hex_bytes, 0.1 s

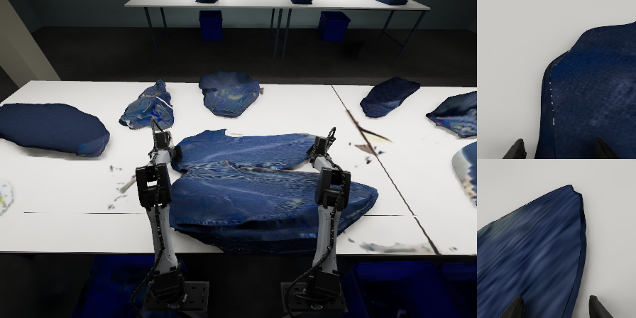R 451 822 788, 38 55 75, 75 29 -59, 54. L -326 814 759, -1 70 71, 98 -13 15, 57. Camera 850, 1 75 66, 100 -1 0

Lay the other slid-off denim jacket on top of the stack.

7F680480A8008008006C17F77FC80D800800800658
